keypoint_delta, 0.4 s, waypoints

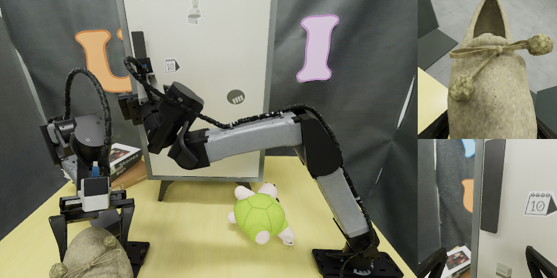R -163 108 551, -35 -29 89, 93 -8 35, 92. L -192 302 242, 25 58 -77, -87 -22 -45, 82. Camera 555, -1 41 91, 100 3 0

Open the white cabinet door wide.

R499495499509487509523501500 L502502500536511518464493482
